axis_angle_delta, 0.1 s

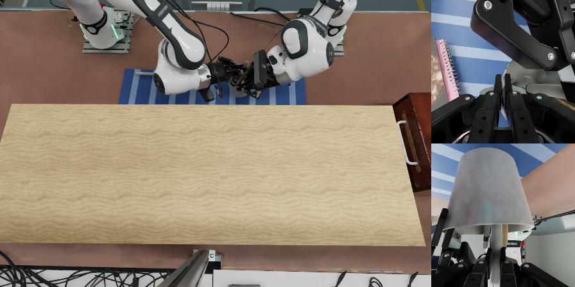R 280 120 185, -45 80 -41, -87 -49 0, 14. L 343 114 146, -9 -71 -70, -99 0 14, 7. Camera 880 27 1034, -32 -1 -95, -1 100 -1

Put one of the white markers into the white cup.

right position: -0.1 -0.2 0.2; rotation: -0.82 0.10 -0.56 0.2; gripper: 0.0
left gripper: 0.0
